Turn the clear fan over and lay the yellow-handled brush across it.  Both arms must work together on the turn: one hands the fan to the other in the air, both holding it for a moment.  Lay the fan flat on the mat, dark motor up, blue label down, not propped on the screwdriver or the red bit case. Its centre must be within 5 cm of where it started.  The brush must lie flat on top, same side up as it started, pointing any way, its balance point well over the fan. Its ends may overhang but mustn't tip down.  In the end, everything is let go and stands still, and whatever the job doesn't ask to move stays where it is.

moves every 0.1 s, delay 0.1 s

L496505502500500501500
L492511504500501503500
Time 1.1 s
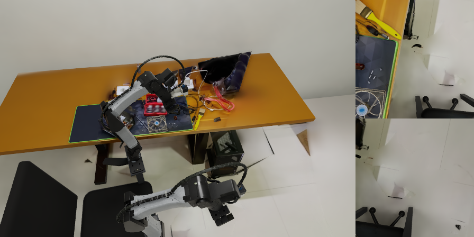C549 R540716326541590513532499405094 L498713452547587514530499405093

L485523508499501506487
L480530511499502508487
L480530510499504508492
L481531509499505508487
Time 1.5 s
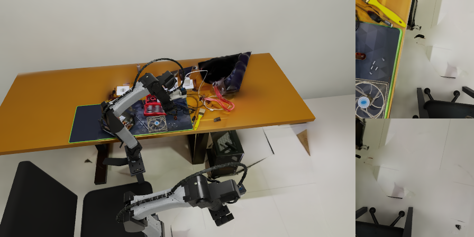C549 R540716326541590513532499405094 L493721455540591512531499405081

L481532509498506508488
L479534510498506508493
L484525507498506506500
L484525507499506506488
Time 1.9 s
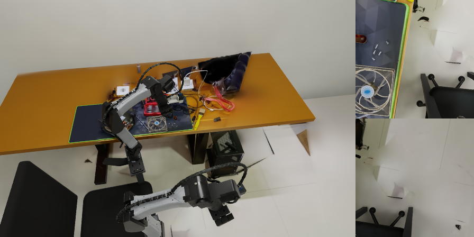C549 R540716326541590513532499405094 L486733459530595509530500404069

L483527508499506506488
L478535509498505509493
L483527507498504507500
L483527508498505508488
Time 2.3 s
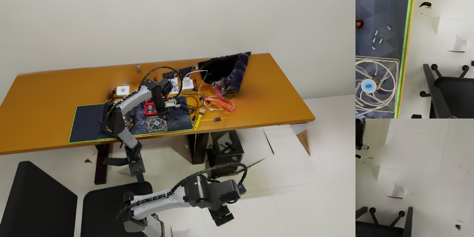C549 R540716326541590513532499405094 L480744462522597506526500404058

L481530511498505508488
L476537512497505511493
L481530509498504509500
L484526508498505508490
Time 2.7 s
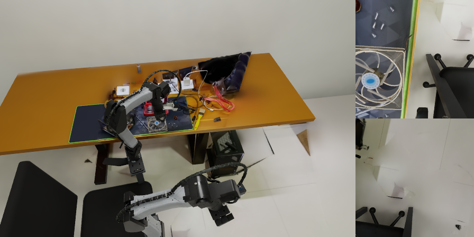C549 R540716326541590513532499405094 L475752465515599503525500403046

L485523507499504507490
L483523506498503507494
L484521504498503507500
L487517503498503506500
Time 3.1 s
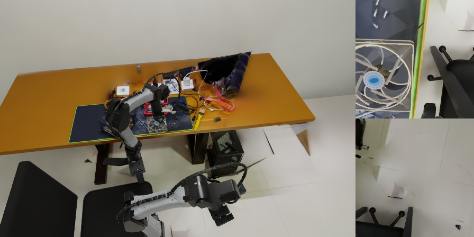C549 R540716326541590513532499405094 L471760468508600503522501402036

L489514502498503505500
L490512500497502505500
L490511499497502505500
L490511498497501505500
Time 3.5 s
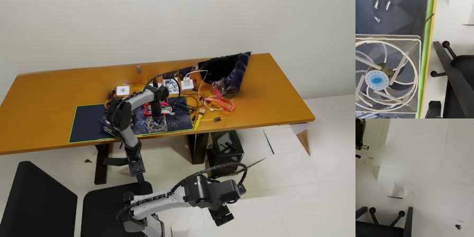C549 R540716326541590513532499405094 L469763470506600503520502402036

L489511498497501504500
L489510498496501504500
L491508497496501504500
L493506496497501503500
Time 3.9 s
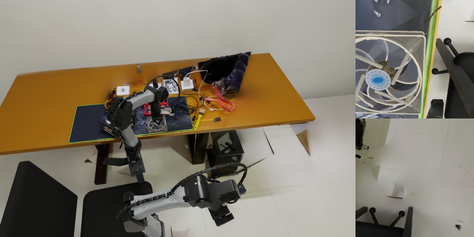C549 R540716326541590513532499405094 L467766471503600503520502402036

L494504495497501503500
L494503495497501502500
L494502494497501502500
L494502494497501502500
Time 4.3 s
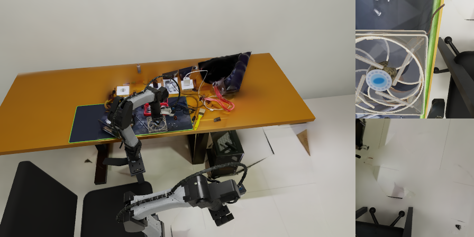C549 R540716326541590513532499405094 L467766471503600503519502402036

L495502494497500502500
L495502495497500502500
L496501495497500502500
L497501496
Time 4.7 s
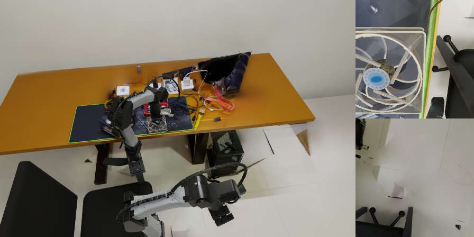C549 R540716326541590513532499405094 L466766470502600501519501402036

L499501498
hold
hold
hold
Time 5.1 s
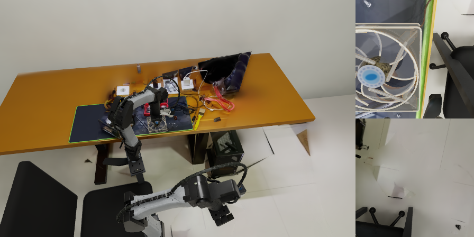C549 R540716326541590513532499405094 L466767469500600499519499402036

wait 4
L501503500
L501508500
L502520498501500499495
L502530496501500499495
L503535497
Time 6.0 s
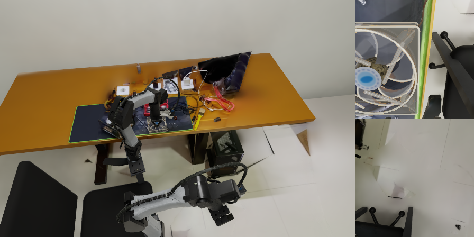C549 R540716326541590513532499405094 L464772467499600498519498402032

L506533501503500498500
L508527505504500497500
L509522506504500497500
R505500505502500500500 L508514507504500497500
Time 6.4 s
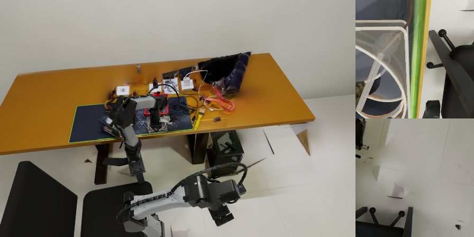C549 R540716326541590513532499405094 L464781466499600497518497402032

R510500510504500499500 L507510505503500498500
R520500521508501498500 L506506504503500498500
R529498532512501497500 L505504502
R531496535514501496500 L504503501
